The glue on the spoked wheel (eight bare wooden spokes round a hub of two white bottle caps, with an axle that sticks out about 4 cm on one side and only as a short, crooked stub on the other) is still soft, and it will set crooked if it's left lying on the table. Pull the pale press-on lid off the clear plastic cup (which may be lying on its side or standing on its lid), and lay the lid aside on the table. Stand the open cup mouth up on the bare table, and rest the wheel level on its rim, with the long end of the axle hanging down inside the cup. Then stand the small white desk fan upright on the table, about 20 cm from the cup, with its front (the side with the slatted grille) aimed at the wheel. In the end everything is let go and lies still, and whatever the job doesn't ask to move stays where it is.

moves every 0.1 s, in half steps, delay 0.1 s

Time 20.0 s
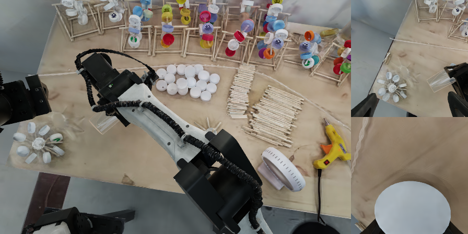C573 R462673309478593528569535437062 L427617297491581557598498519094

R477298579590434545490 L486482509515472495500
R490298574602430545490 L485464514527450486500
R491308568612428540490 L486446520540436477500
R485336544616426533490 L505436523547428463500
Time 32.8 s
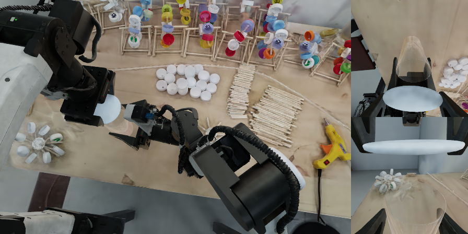C573 R459654293403503525525499597090 L462637293520598499525496597069

R515486495507498503500 L481476599546490494490
R537486492504504499500 L459482626554482494490
R557486491499508496500 L443490640558476495490
R567462495495518495500 L431534622540474497490
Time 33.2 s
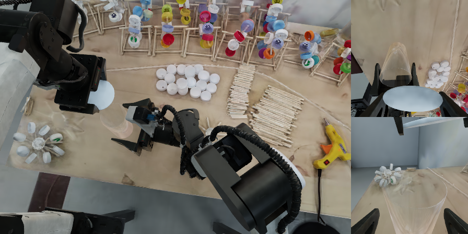C573 R462657292404507527527501596090 L457635304521597514517482597069

R564440502493524495500 L430578600520474499490
R559416505490534494500 L441634558494478499490
R558410511486544493500 L452664531481482498490
R572428510477554487500 L467658508479486499490
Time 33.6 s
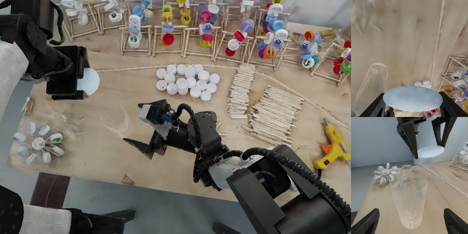C573 R472646291409513538539503592090 L444651314518597517502482598069

R586456509467562483500 L475646497481488498490
R613504501455568475500 L486614493487492499490
R633542497448574469500 L492594494493494497490
R652576484444576461500 L497562495498496498490
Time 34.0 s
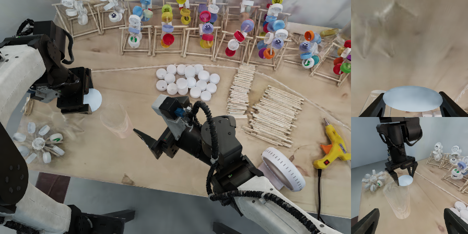C573 R487637291425527560564508577090 L441671310519598504498497600069

R667594477443578457500 L500544498
R671600465447574455500 L502528502
R666598456449570456500 L502520502
R642578456459558464500 L502516502
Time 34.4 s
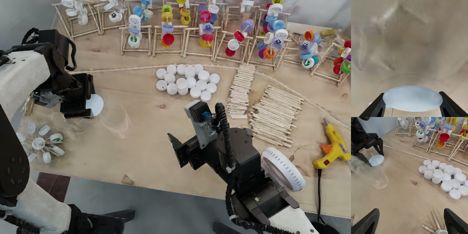C573 R511649287457557570587506549090 L440675309519598504497497600069

R620558459471550472500 L502516500
R582532473484536483500 L502516500
R553514488494526493500 L502516498
R529502502500518498500 L502512500
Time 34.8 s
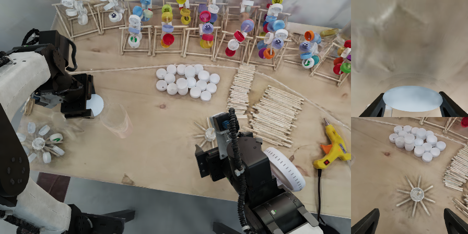C573 R526657281477570567594498534090 L440676309519598504497496600069

R518498506503514503500 L502506502
R510494508505512505500 L502502502
R507490511506510507500 L502502500
R505488511508510506500
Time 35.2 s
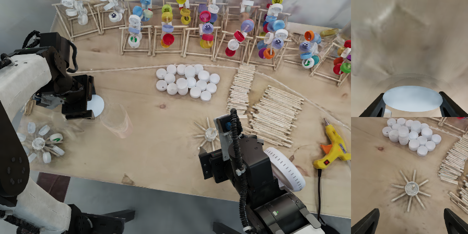C573 R528658280480572566595497532090 L440677310519598505497495600069

R505488511508510506500
R505488511508508506500
R501488512507506505500
R499488513507504505500
